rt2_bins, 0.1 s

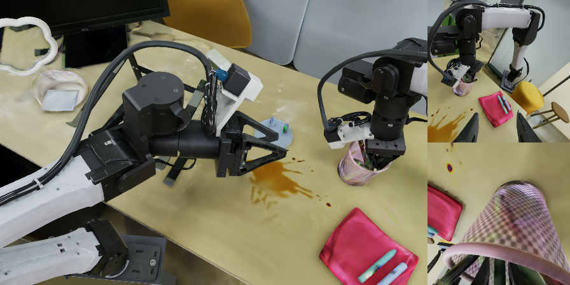R 239 -160 84, -28 -17 -94, 95 -21 -25, 19. L 153 93 290, 9 -98 -17, -87 -16 47, 41. Camera -75 148 695, 48 8 -87, 9 -100 -4

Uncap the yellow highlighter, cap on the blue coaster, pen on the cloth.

0 128 128 128 128 128 128 208 128 128 128 128 128 128 140
